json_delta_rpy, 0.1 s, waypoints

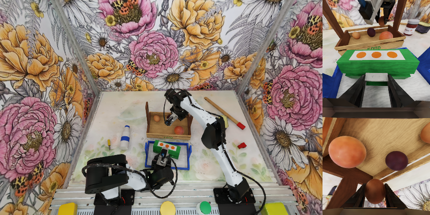R 441 -58 92, 22 -15 -96, 74 67 6, 41. L 197 46 54, 89 -28 -37, -30 -95 -1, 46. Camera -126 71 889, 63 -1 -78, -1 -100 0

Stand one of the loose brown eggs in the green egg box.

{"right": {"position": {"x": -56.0, "y": 6.3, "z": 17.3}, "rotation": {"roll": 5.0, "pitch": 1.7, "yaw": -8.4}, "grip": 0.40}, "left": {"position": {"x": -0.2, "y": 0.1, "z": -0.6}, "rotation": {"roll": -0.1, "pitch": 0.0, "yaw": 0.1}, "grip": 0.45}}
